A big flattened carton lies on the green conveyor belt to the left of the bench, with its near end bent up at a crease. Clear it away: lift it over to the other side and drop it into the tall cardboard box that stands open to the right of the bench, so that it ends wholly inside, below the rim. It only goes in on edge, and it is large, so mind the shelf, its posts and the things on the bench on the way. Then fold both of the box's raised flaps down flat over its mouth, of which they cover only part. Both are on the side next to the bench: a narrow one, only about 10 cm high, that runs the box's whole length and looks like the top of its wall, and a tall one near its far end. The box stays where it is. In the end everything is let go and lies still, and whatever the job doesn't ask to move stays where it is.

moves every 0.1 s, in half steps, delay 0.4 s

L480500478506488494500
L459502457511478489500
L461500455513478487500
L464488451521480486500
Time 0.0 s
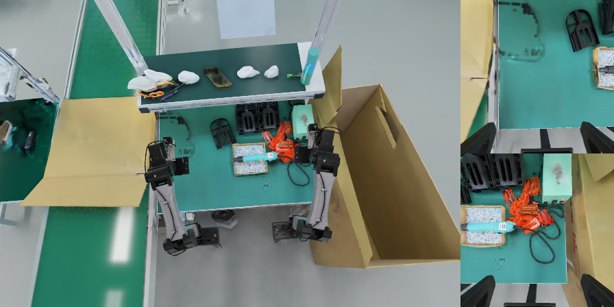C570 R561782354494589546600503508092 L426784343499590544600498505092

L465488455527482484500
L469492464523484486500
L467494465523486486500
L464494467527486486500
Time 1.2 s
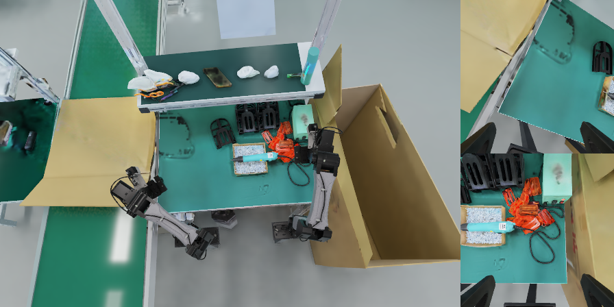C570 R561782354494589546600503508092 L401789321493582557585475546092

L443510486527486486500
L447508486525486488500
L443512488525484488500
L439512487527482488500
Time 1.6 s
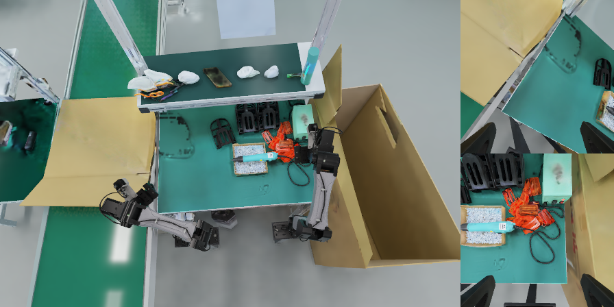C570 R561782354494589546600503508092 L393790315490578562577466554092

L443510490525482490500
L435514489525480486500
L430514493527476486500
L432512493527476486500
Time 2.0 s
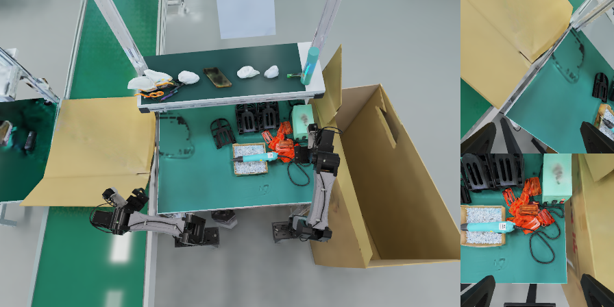C570 R561782354494589546600503508092 L383794310488574567567457560092

L428512493527474486500
L424514494527474484500
L426514494525474484500
L422518496525474484494
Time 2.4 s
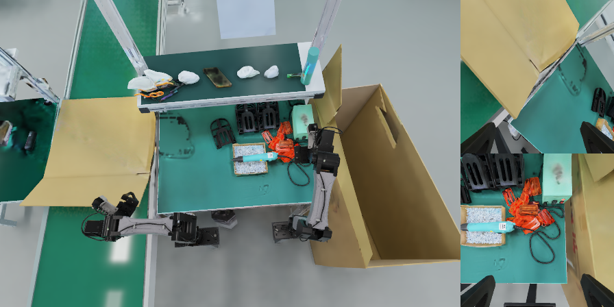C570 R561782354494589546600503508092 L373798307484569570557449564092

L418516496525472486494
L418516498525472486500
L416520496527472486493
L414524497527472488493
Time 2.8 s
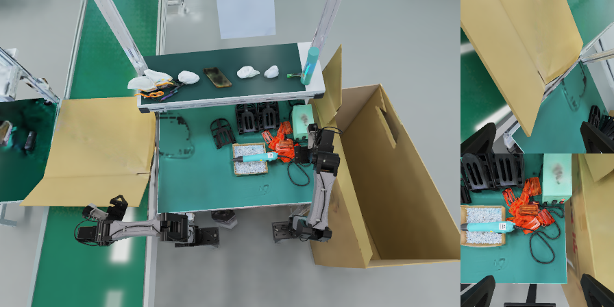C570 R561782354494589546600503508092 L361803304479566572544440567091

L412526495527472488500
L412532497525472488494
L412536497525472486494
L418534498525474488500
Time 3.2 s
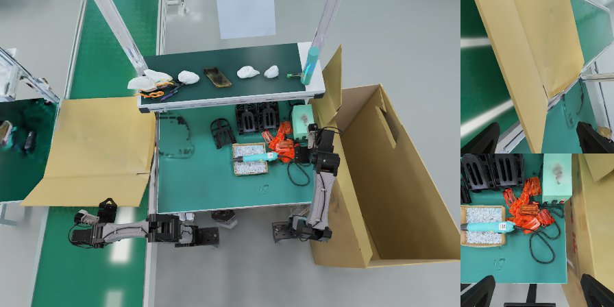C570 R561782354494589546600503508092 L350808303474562573529432568082

L438522499521480492500
L446514500518484495494
L454510500516486495494
L456516503516488495500
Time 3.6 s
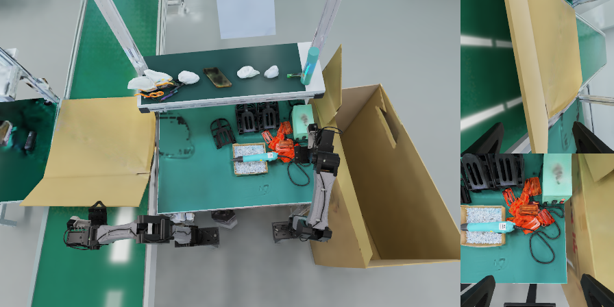C570 R561782354494589546600503508092 L337815302467559574514426566075

L462516501514490495500
L466510503512492497500
L472506504510494499500
L474504504510496499500
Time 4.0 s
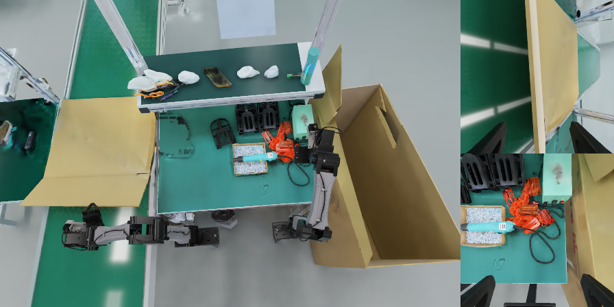C570 R561782354494589546600503508092 L329819302462556574505422562070

L474504504508496499500
L474504504508496501500
L472502504508496501500
L476496502506498502500
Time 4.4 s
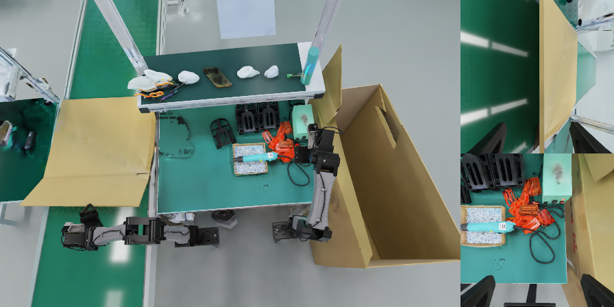C570 R561782354494589546600503508092 L326822301460555573499420559070

L482494503506500502500
L484490503504502504500
L484488505504502506500
L484488505504502506500
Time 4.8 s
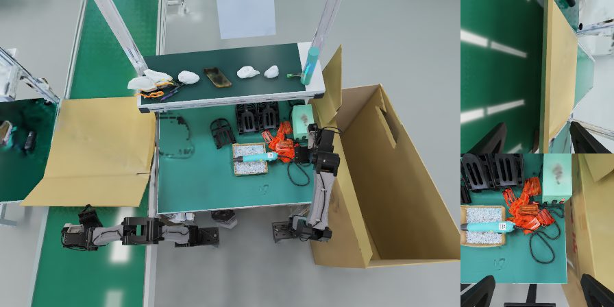C570 R561782354494589546600503508092 L324824301459554573495418558070

L486490503504502506500
L488490503
L494492504
L498494506
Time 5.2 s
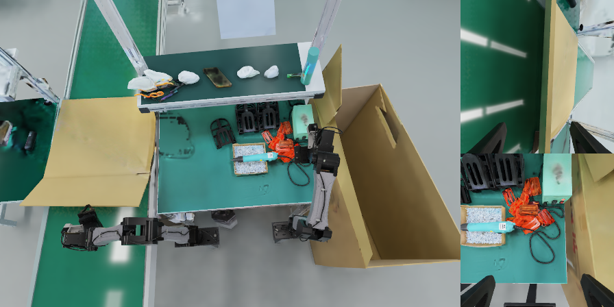C570 R561782354494589546600503508092 L323824301459554573495418557070

L500496504
hold
hold
hold
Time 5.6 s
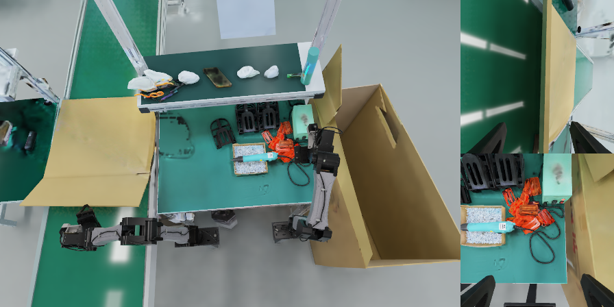C570 R561782354494589546600503508092 L321824301458553574497418557070

hold
L488516521500500498494
L475532542500500498494
L470538550
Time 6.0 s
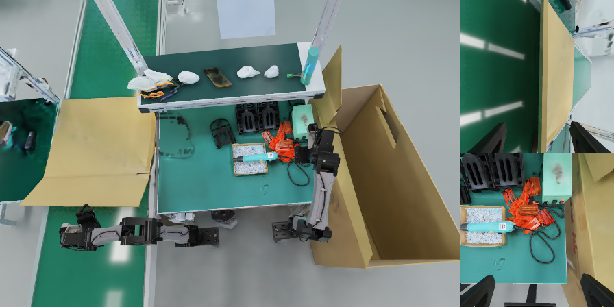C570 R561782354494589546600503508092 L321823302458552575497417556070

L465544560498498500492
L460540557496496502492
L456532547496492506485
L459528539496492506489
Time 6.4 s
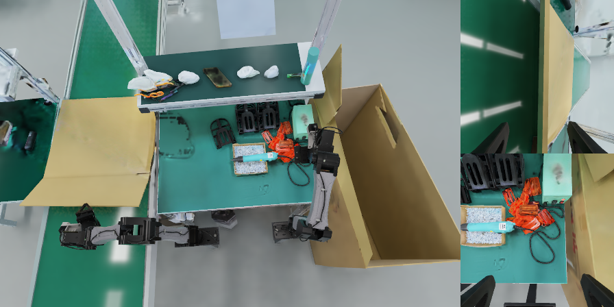C570 R561782354494589546600503508092 L319826305459551576497416555065

L468518520494492506485
L473510506494492504490
L480506500494492504460
L488508499494492502463
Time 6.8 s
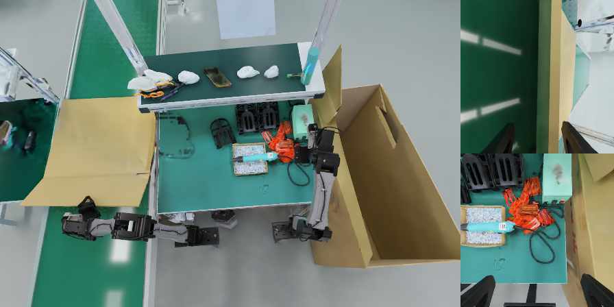C570 R561782354494589546600503508092 L316832315462551577497416554050

L492512499494494502482
L494512500494494502495
L494512500492494501495
L494512500494494502495
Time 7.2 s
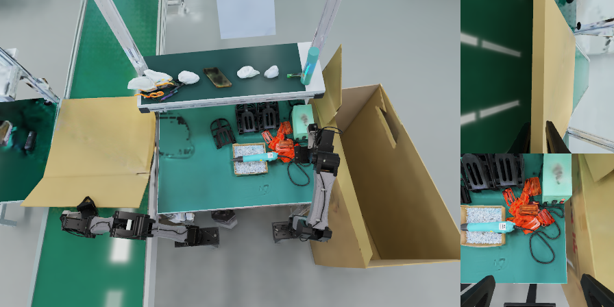C570 R561782354494589546600503508092 L313833317460550577498415553012

L496500504486496501495
L498490506480498502495
L503466514465498505495
L508446521451498508495
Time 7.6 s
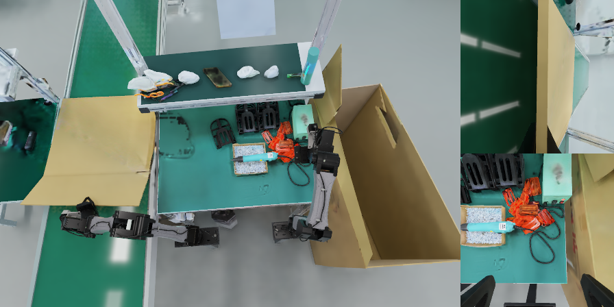C570 R561782354494589546600503508092 L313833318460550577498415553006

L516428521441498512495
L525416518435498513495
L531406512434498519495
L535398509434498523495
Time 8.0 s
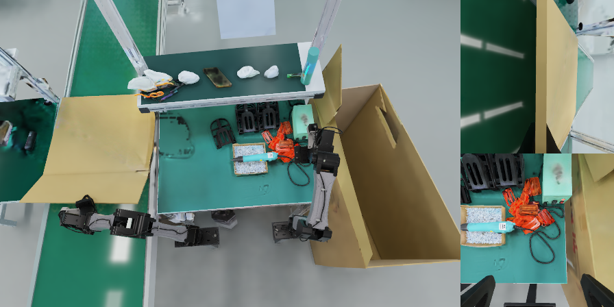C570 R561782354494589546600503508092 L311831321459554574499419558006

L540388505434496527495
L540382503433496531495
L546382498433494533495
L551384488435494535495
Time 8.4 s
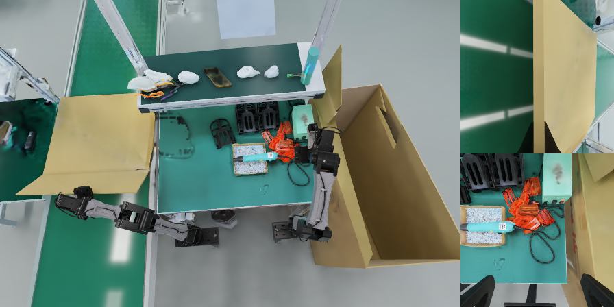C570 R561782354494589546600503508092 L313823328457570558499436576006

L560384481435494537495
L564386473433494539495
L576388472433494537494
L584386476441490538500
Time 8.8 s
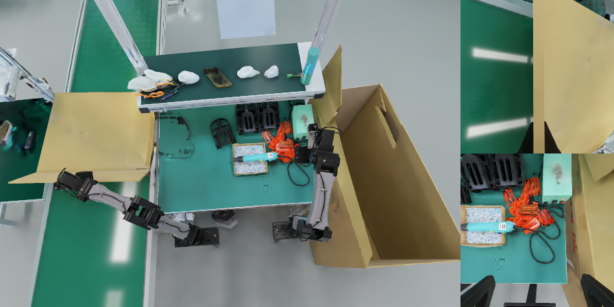C570 R561782354494589546600503508092 L318810336449577539502456590006

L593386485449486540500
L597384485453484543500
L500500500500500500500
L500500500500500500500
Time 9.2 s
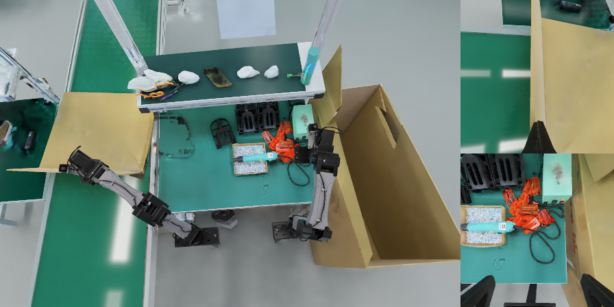C570 R561782354494589546600503508092 L327796342433573516508486599000

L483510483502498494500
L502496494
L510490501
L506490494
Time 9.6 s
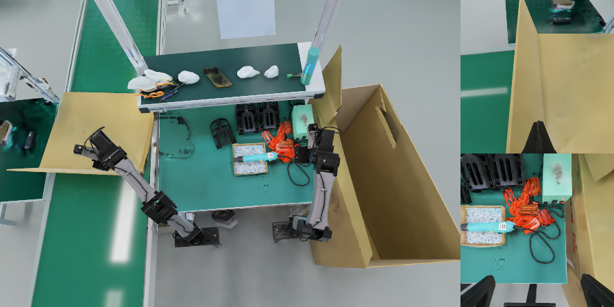C570 R561782354494589546600503508092 L336788348425565510511498599000

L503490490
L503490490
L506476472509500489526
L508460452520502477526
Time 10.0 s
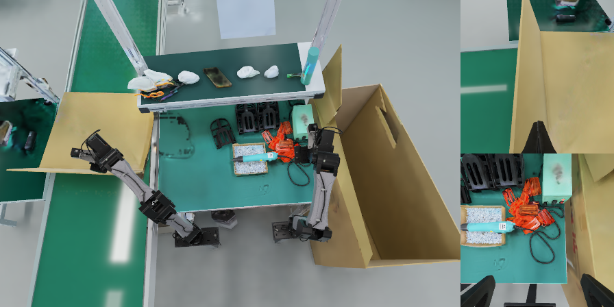C570 R561782354494589546600503508092 L334790347426566509510497599000

L510462443527504466540
L515480435529504458528
L522514450530508450534
L526540470530512446520
L521560488524512454509
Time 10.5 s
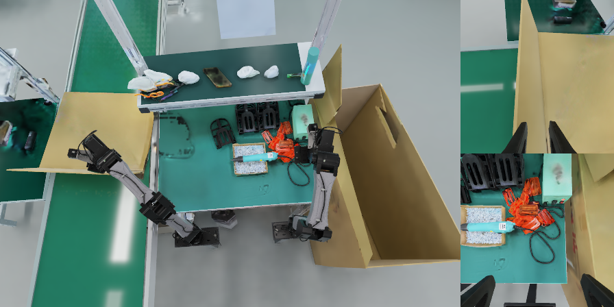C570 R561782354494589546600503508092 L333785345428568513510491599030

L514572499517510461500
L512572507512510469500
L508568507510508475500
L502560502508506479500
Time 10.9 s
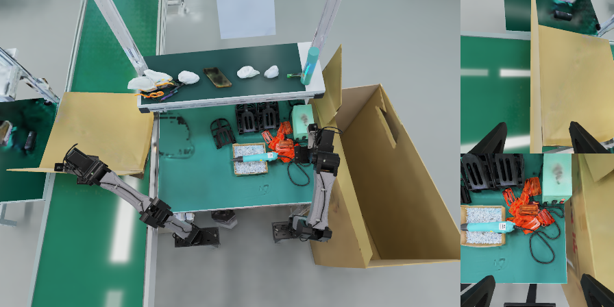C570 R561782354494589546600503508092 L332782336438575524507475597069

L496548500507504485500
L494540502509502489500
L494538502509502489500
L494538502507502488500
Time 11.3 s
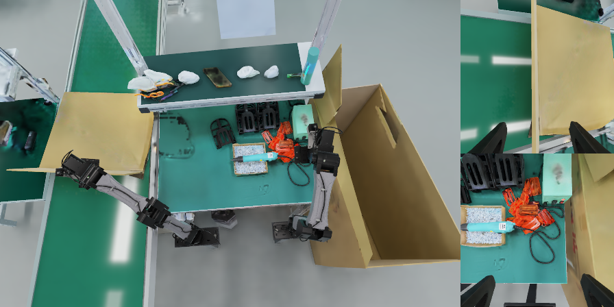C570 R561782354494589546600503508092 L333789336448580530507469595069

L492532501507502490500
L494530502507502490500
L496530500505502490500
L498528500505502490500
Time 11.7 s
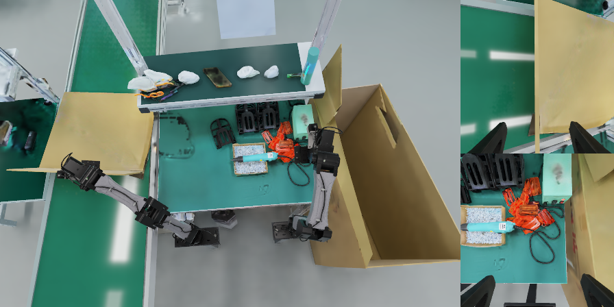C570 R561782354494589546600503508092 L332793336451581531506467594069

L500526498505502492500
L500524500503502492500
L500524498503502492500
L500514498502500494500
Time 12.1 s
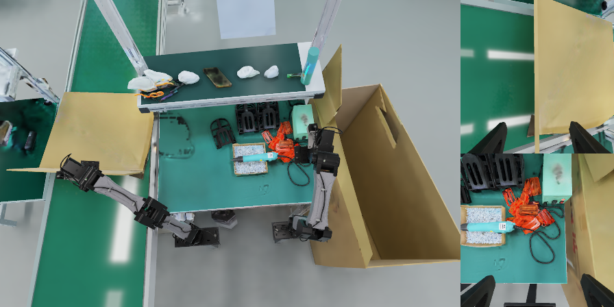C570 R561782354494589546600503508092 L331793336451581533506466594069

L502512500
L502508500
L502506502
hold
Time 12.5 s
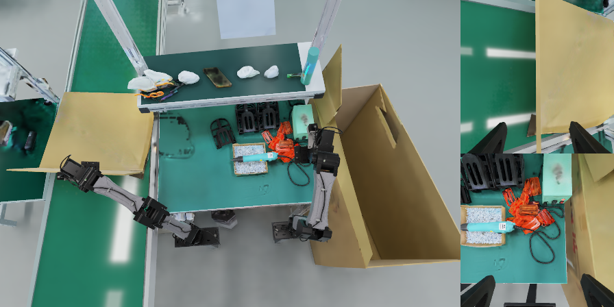C570 R561782354494589546600503508092 L331795336453582534505465593069

hold
hold
hold
L477518510498502498495
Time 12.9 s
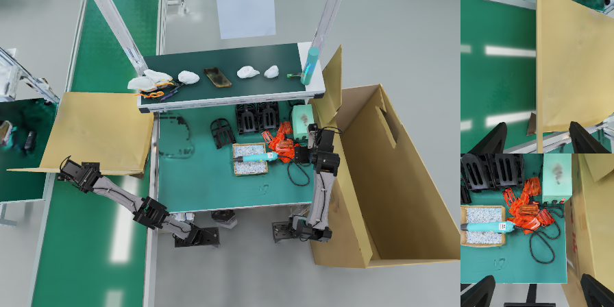C570 R561782354494589546600503508092 L331796336454582534505464593069

L456534523494502496495
L442544530494502494500
L442544530494502498492
L452538524496502498492
L467520516498502500495
L471516516498502502489
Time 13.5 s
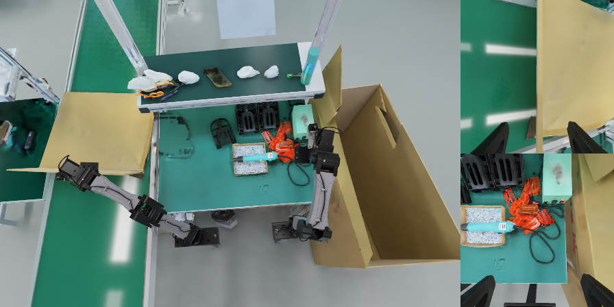C570 R561782354494589546600503508092 L327801338456583533504465594065

L475518514498502502489
L481508511498502504485
L487502507498502504490
L494490504500502506460
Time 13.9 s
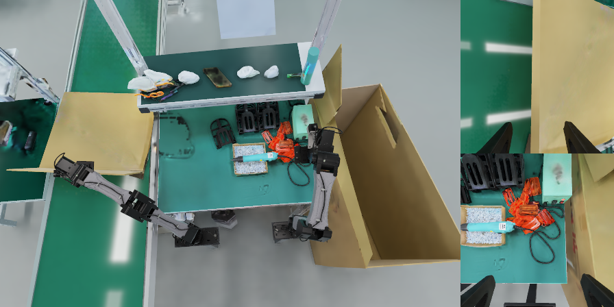C570 R561782354494589546600503508092 L318811343458585532504466594055

L494482504500502506463
L494484504500502506482
L494482506500500506494
L494482506500502506494
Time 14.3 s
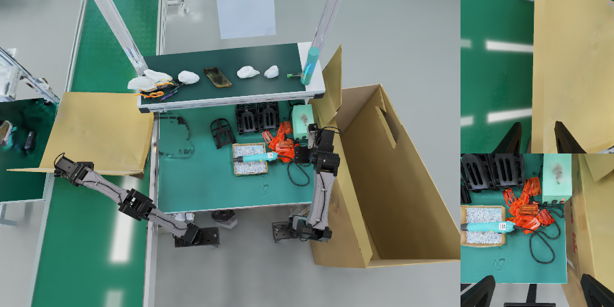C570 R561782354494589546600503508092 L316815344460586532503467594028

L494482504500500506495
L503476490501500510495
L511466481503500516495
L539442457502498526495
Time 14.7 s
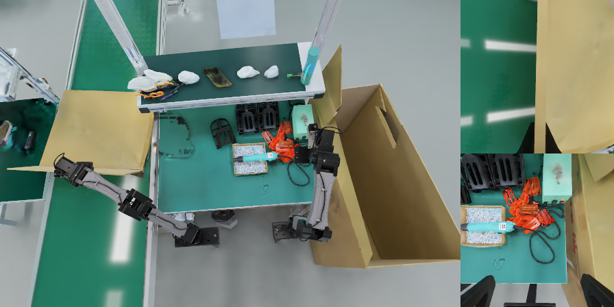C570 R561782354494589546600503508092 L316815344460586532503466594006

L565412439499496538495
L586382446489496545495
L589360467478498550495
L585360496470500552495
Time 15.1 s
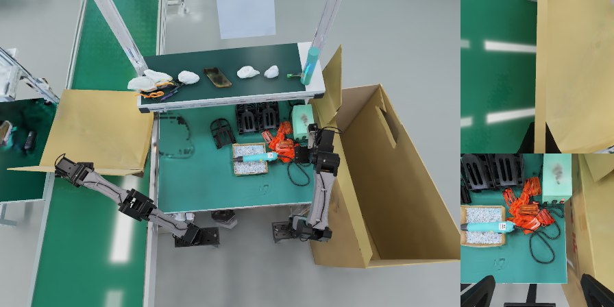C570 R561782354494589546600503508092 L317816343459585533504466594006

L586376509464498549495
L586400503460494545495
L587418493455490543495
L585434488455486539495
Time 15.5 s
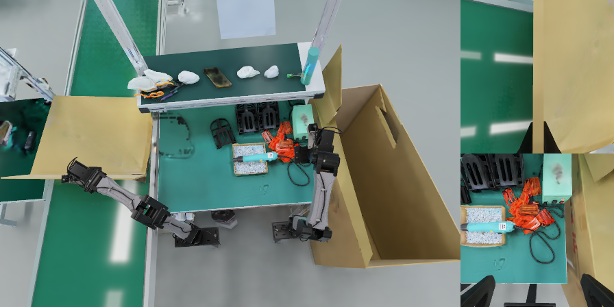C570 R561782354494589546600503508092 L329804336445579525503472596006

L583442486453484537495
L566458475458484529495
L565452467458484531495
L569436463455484535495
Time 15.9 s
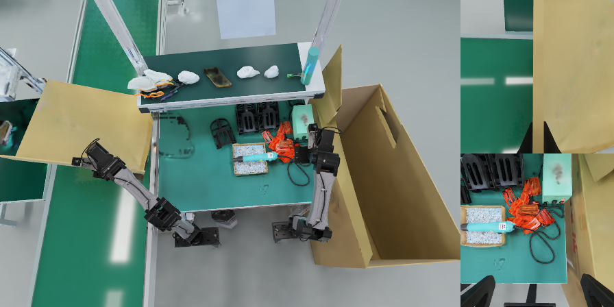C570 R561782354494589546600503508092 L342787345426565516510487599006

L560426444463490539495
L548418423471494542495
L529422406479500542495
L517424405483502543495
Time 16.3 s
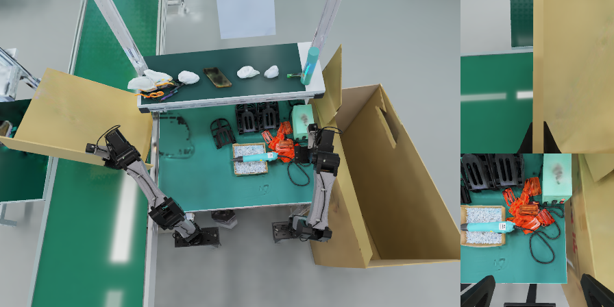C570 R561782354494589546600503508092 L350782350418556508509498600006

L498424422489504545495
L481426432492504546495
L457428439496504546495
L442424441500506546495
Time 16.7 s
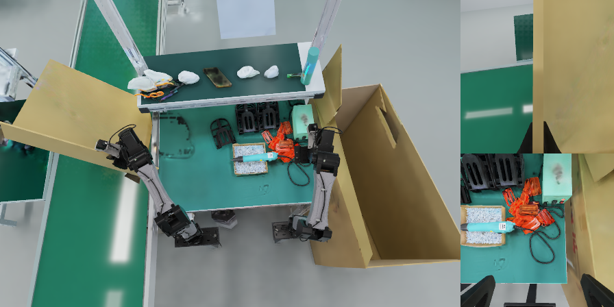C570 R561782354494589546600503508092 L358775347411544509512506599006

L436424443504508550495
L438424445506512553495
L452430450508516555495
L465432455508520557495
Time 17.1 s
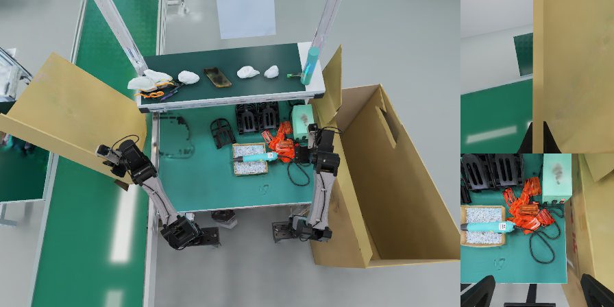C570 R561782354494589546600503508092 L355771341406531514519512597006

L477440458508520557495
L485444459508520559495
L490444451507518561495
L492442445509516561495
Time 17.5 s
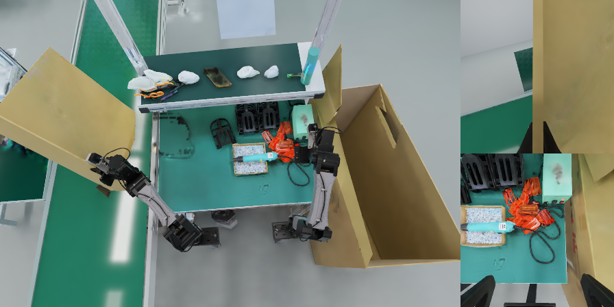C570 R561782354494589546600503508092 L344772334404518520523517596006

L493422431515512565495
L496408423521510568495
L504394420531510567495
L518380423539514563495
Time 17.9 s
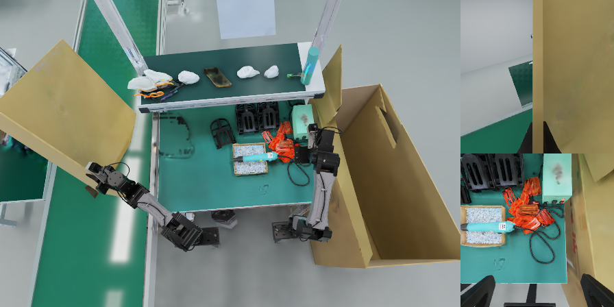C570 R561782354494589546600503508092 L338776330405503531531518593006

L534376446540516557495
L553372458542520551495
L565382465543524543495
L567396465539524535495
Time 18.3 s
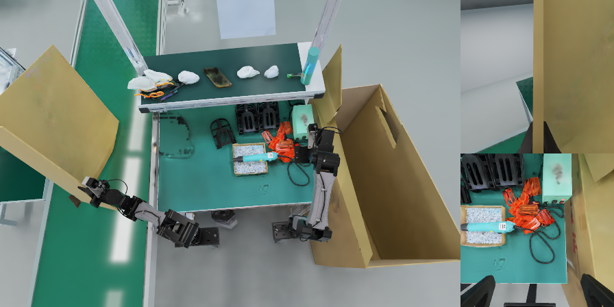C570 R561782354494589546600503508092 L332776317406487530527521594006

L567402465536520533495
L569400469534518533495
L572398471532516533495
L570402473528514530495
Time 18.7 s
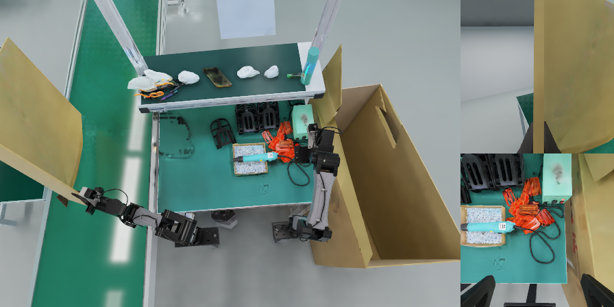C570 R561782354494589546600503508092 L332769310409472531529512595006

L570406475526512530495
L566412475524510528495
L564420475522510526495
L562422475522508524495
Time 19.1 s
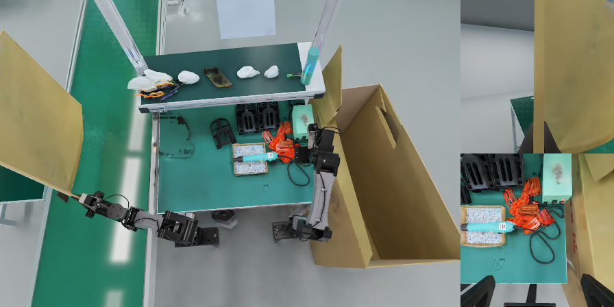C570 R561782354494589546600503508092 L334766307411467533534504594006

L558426478520508524495
L554432482518506523495
L547438484514506523495
L545440483512504523495
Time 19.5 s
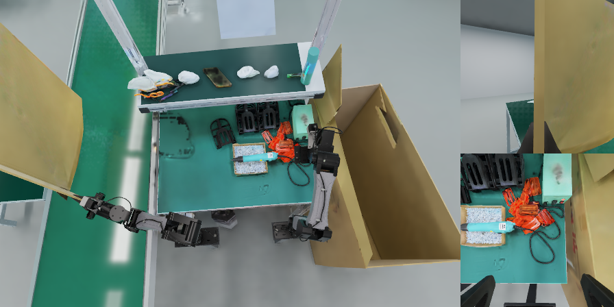C570 R561782354494589546600503508092 L337763305413464534536499593006

L547440486512504523495
L547440486512504523495
L543440487512504523495
L535446491510502521495
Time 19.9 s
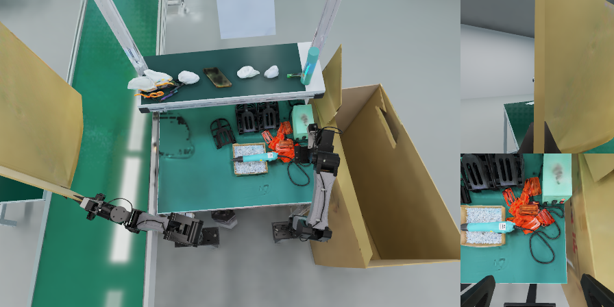C570 R561782354494589546600503508092 L338762304414463534537497593006

L523462494507502517495
L510484497503500508495
hold
L494510500
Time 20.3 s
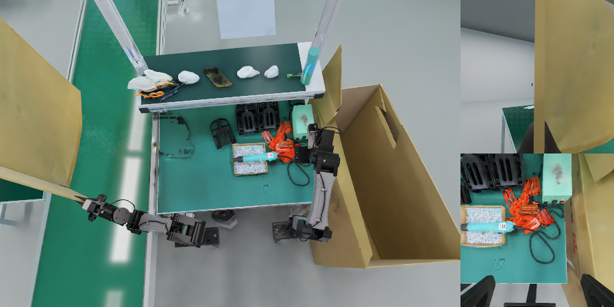C570 R561782354494589546600503508092 L342756303417455533539496592006

L492514501498498494495
L492514501498498494495
L492512501498498494495
L492512499498498494495
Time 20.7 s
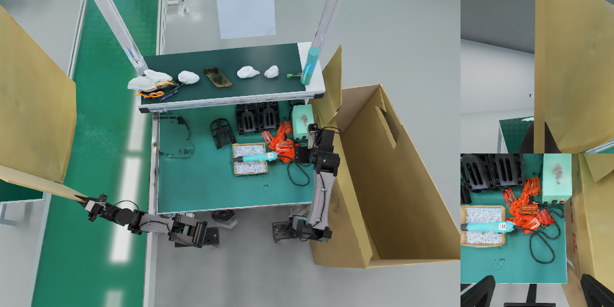C570 R561782354494589546600503508092 L344752302420450533540496592006

L492512499498498494495
L492512501
L492510499
L494506500
L496502500
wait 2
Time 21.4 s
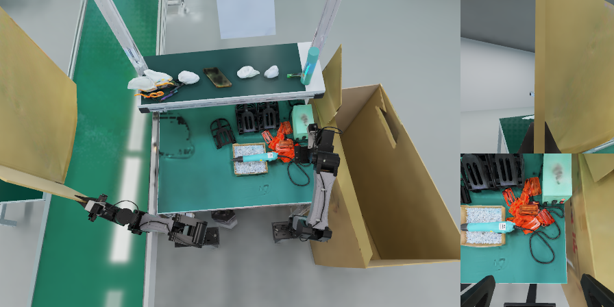C570 R561782354494589546600503508092 L344753303419451533540496592006

L500496498
L502496498
L502496498
L502496500
